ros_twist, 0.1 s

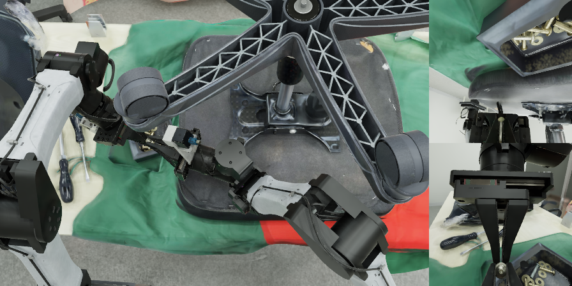R 326 183 131, 27 96 -1, 96 -27 0, 12. L 333 208 125, -17 -55 -82, 96 -27 -1, 5. Camera 62 37 909, 33 2 -94, 7 -100 0

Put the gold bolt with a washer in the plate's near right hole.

right_twist: {linear: {x: 0.000, y: 0.000, z: 0.000}, angular: {x: 0.00, y: 0.00, z: 0.00}}
right_gripper: {position: 0.006}
left_twist: {linear: {x: 0.000, y: 0.000, z: 0.000}, angular: {x: 0.00, y: 0.00, z: 0.00}}
left_gripper: {position: 0.000}
